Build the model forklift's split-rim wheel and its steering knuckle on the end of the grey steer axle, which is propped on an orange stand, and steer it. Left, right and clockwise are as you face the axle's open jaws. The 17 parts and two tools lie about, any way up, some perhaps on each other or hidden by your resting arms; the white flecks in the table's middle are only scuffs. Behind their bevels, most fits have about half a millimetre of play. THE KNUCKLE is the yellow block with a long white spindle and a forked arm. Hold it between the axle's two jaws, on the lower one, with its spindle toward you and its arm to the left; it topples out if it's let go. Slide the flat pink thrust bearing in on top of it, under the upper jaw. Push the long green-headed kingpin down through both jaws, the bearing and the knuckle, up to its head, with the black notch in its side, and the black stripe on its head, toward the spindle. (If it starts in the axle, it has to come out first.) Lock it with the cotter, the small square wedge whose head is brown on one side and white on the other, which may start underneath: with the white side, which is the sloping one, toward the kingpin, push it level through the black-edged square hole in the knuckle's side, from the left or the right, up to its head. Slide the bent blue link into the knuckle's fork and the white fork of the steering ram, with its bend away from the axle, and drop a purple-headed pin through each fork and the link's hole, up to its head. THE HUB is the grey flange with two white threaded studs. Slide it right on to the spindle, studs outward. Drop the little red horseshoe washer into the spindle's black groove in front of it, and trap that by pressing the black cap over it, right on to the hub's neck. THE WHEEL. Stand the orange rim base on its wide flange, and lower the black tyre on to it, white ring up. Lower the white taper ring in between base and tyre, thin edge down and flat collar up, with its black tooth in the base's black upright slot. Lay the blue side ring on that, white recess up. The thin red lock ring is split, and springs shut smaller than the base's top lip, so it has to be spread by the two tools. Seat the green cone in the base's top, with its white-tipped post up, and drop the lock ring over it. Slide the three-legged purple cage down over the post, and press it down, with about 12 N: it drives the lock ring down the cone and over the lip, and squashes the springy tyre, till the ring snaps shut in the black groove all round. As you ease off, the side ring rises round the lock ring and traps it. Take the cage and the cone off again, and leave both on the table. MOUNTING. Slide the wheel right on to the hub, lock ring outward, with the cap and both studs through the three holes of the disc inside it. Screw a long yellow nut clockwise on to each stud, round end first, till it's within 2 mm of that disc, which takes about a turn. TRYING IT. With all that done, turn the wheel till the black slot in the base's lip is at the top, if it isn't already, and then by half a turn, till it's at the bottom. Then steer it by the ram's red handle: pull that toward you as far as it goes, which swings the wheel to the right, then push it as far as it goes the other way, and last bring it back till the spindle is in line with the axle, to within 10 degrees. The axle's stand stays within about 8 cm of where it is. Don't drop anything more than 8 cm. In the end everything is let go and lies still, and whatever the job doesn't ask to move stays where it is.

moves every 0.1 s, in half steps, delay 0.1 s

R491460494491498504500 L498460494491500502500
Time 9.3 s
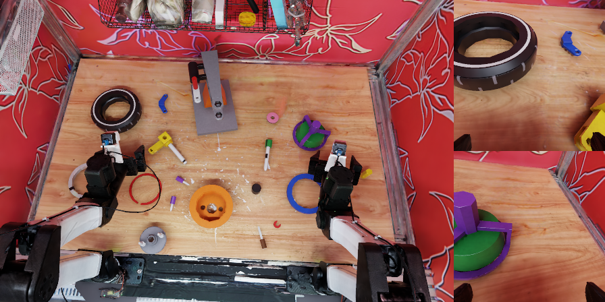C568 R584708328534541585594478473093 L422711337502545589600495501094

R483420488479496509500 L496420488484500502500
R475388484468494514500 L497388482474502502500
R466394475457490520500 L497390472462504503500
R461454455437488523500 L495438451441506505500
R457500437421488525500 L492474433428506507500
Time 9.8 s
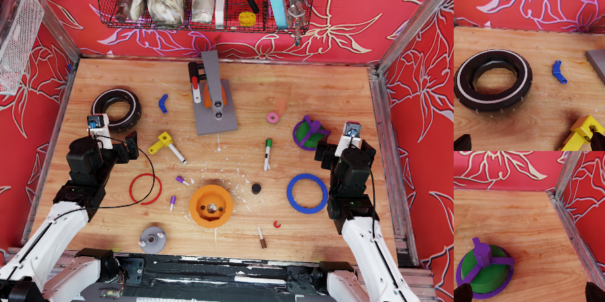C568 R582682331530545584595482476093 L423687339502547588600495500094

R454506429418488524500 L492480426425506507500
R455492431424488525500 L493474425428506507500
R455480431427488526500 L493470428428506507500
R456476428429490526500 L493468425429506506500
R456468428429490526500 L492458423429506506500
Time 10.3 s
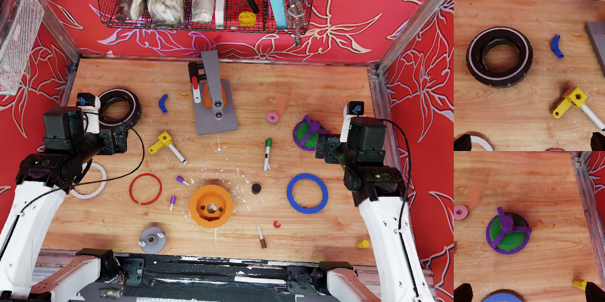C568 R576673326516575564599488489093 L422673333502574567600499498094

R455462424429490526500 L491452422432506506500
R465482431445492520500 L492474430448504504500
R477504437460496513500 L493502438461504502500
R485522441472498509500 L494522446471502502500
R490516460479500506500 L496516465480502500500
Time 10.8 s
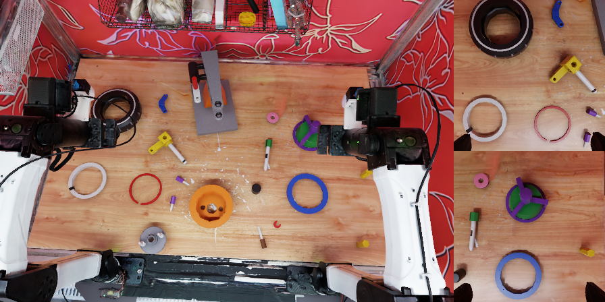C568 R571665320505591542600496496093 L421664326501589545600501496094

R491508474488500504500 L498508481490502500500
R493504480491500504500 L499504488493502500500
R493502488495500504500 L498500494
R495500494
hold
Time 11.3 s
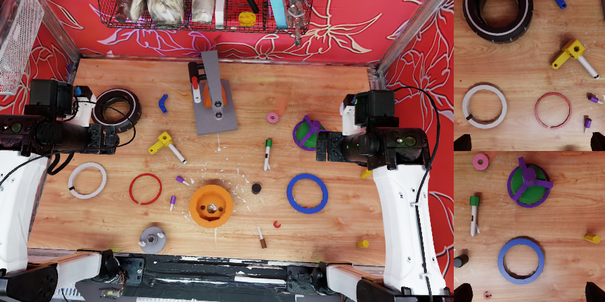C568 R570667316503593535600498497093 L421666323501592539600501495094

R498496501
R501496502
R501496502
R501496502
R501496502
R501496502
R501496502
R501496502
R501496502
R501496502 L509528508507512500500
L516556515514524499500
L518558514514526499500
L524556522523532497500
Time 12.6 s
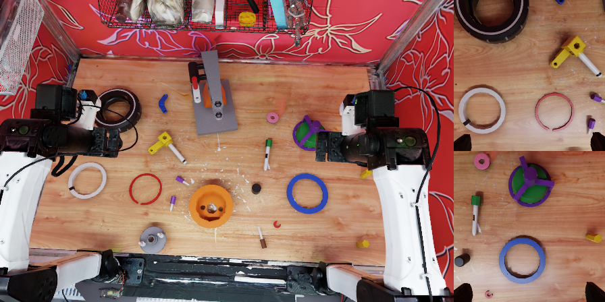C568 R569667316503594535600499497093 L422672323503592538599501490094

L527548535533536497500
L523542530529532498500
L525546533530536497460
L527548539533540497460
L526542531529534498467
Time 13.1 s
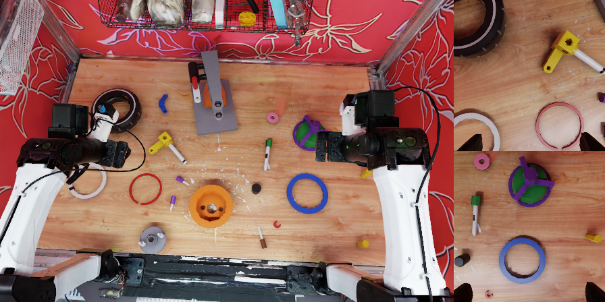C568 R569667316503594535600499497093 L425686325513589545596501471066

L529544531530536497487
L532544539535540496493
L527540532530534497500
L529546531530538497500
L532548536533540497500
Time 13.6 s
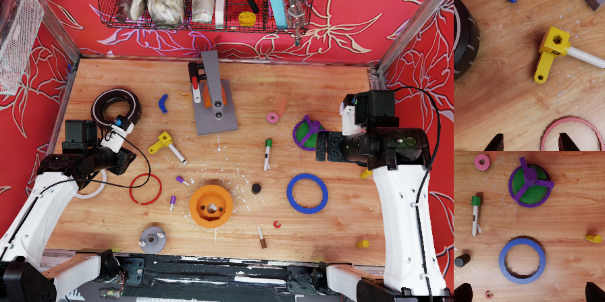C568 R569667316503593536600499497093 L429698327524583550588504452043

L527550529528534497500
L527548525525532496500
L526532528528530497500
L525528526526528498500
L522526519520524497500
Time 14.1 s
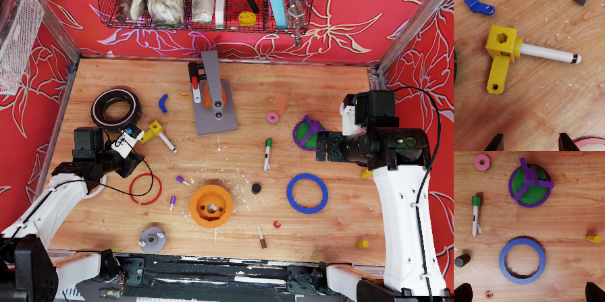C568 R569666316503593536600499497093 L433709330535577554578509437043

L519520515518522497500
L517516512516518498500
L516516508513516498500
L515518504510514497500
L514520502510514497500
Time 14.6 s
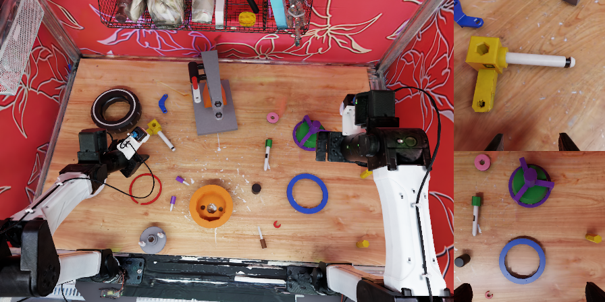C568 R569666316503593536600499497093 L435713333540573555571513431042

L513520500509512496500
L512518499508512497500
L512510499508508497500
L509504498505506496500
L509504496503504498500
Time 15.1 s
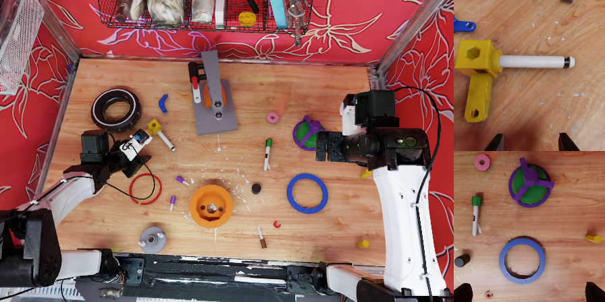C568 R569666316503593536600499497093 L436716334543571556567516428042

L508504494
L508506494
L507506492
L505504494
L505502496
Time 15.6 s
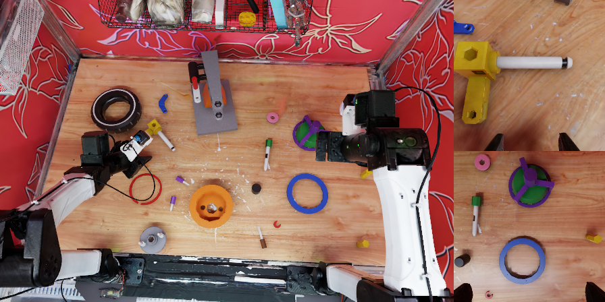C568 R569666316503593536600499497093 L437716334544570556567516427042

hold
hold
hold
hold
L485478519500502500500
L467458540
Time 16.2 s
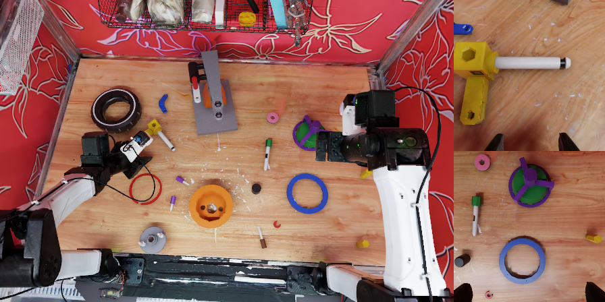C568 R569666316503593536600499497093 L437716333545570556566516427042

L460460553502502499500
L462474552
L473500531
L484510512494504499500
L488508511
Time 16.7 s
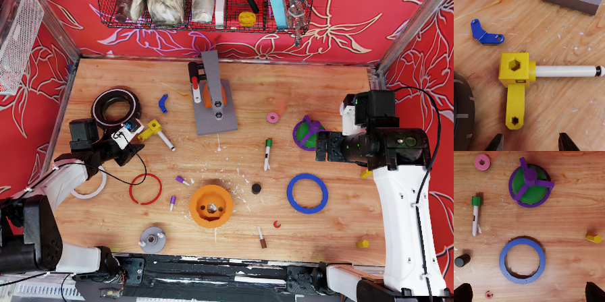C568 R569666316503593536600499497093 L431712342545568557566517427042

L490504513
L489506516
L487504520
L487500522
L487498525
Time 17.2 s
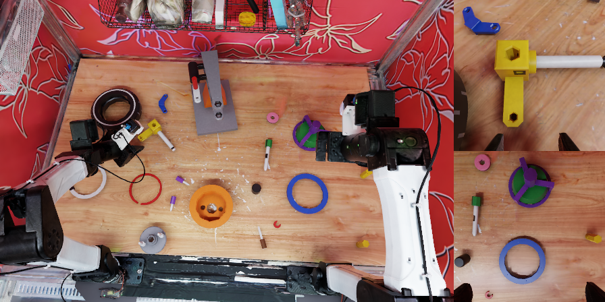C568 R569666316503593536600499497093 L429716343546570554565514426042

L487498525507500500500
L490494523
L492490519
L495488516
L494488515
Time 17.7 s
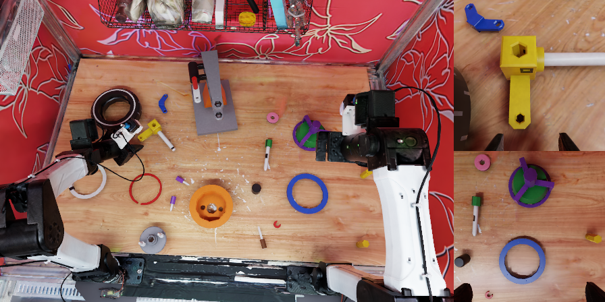C568 R569666316503593536600499497093 L428718344546569555565515426042

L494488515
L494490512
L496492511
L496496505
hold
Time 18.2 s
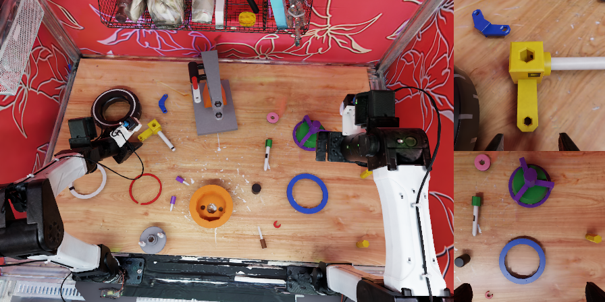C568 R569666316503593536600499497093 L428716346546568556565517426042

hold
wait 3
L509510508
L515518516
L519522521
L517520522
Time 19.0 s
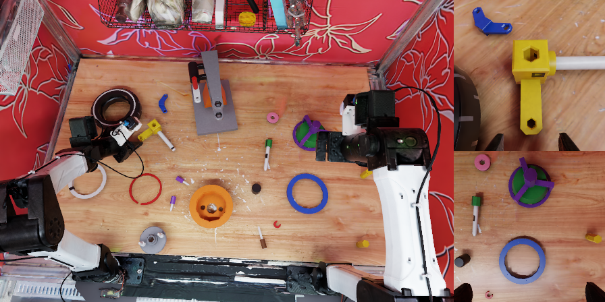C568 R569666316503593536600499497093 L428718347547568556565516426042

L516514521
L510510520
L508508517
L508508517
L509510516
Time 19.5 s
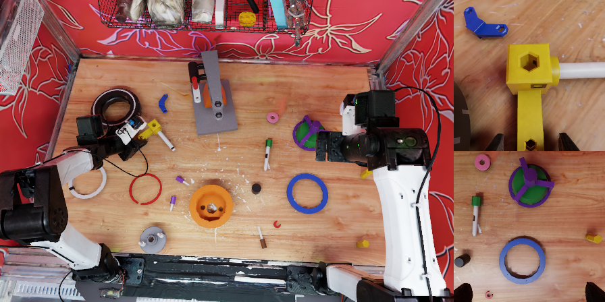C568 R569666316503593536600499497093 L430721350548568556564516425042

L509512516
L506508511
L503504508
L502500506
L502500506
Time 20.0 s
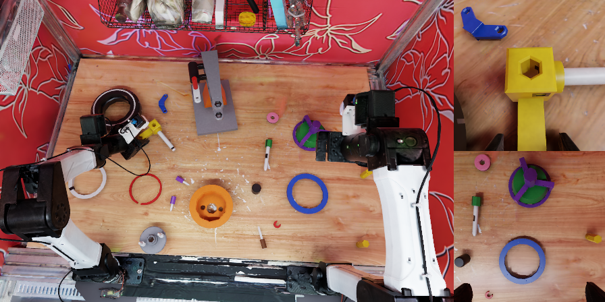C568 R569666316503593536600499497093 L431723351548568556564516425042

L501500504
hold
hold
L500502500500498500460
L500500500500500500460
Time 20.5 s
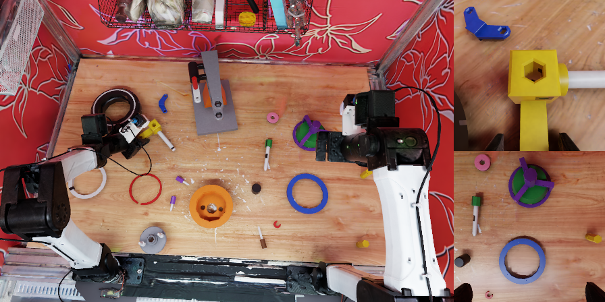C568 R569666316503593536600499497093 L431723352546568557566517426032

L500500500500500500479
L502502499500502500481
L502500499500502500481
L502500499500502500481
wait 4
L502474499500502503490
L502446499498504507490
L503426500496508518490
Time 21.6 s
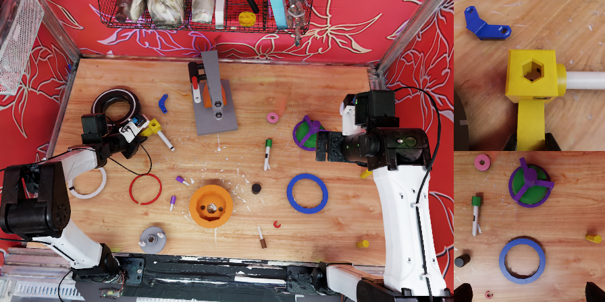C568 R569666316503593536600499497093 L431723352546569556566516426020

L504408499498512527490
L503412498498516537490
L502430489493518543490
L498454481486518548490
L495464476484516552490
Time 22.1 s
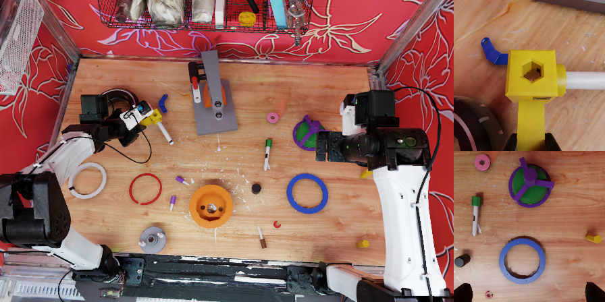C568 R569666316503593536600499497093 L434709355538577552555526421020

L492470476486516554490
L489474478486516554490
L487480480484516555490
L485486484484516555490
L484494482481516555490
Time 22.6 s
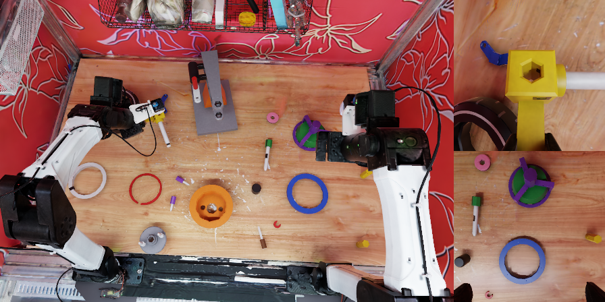C568 R569666316503593536600499497093 L436701355519588544535536414020

L483496481481516555490
L481494482482516556490
L481492482485518556490
L481492482485518556490
L479492483485516556490
